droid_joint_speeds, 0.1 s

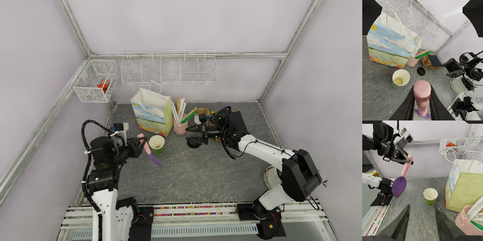R joints 31 90 59 14 -55 -12, 293 31 261, 5 99 -16, 100 -5 -5, 49. L joints 13 38 46 -32 45 -16, 245 233 298, 78 -55 -29, -35 -78 53, 26. Camera -119 76 875, 63 -2 -78, -3 -100 0

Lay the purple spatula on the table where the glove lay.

[-0.07, -0.29, -0.18, -0.24, 0.48, 0.00, 0.52, 0.09, 0.22, 0.28, -0.52, -0.29, -0.18, 0.77]
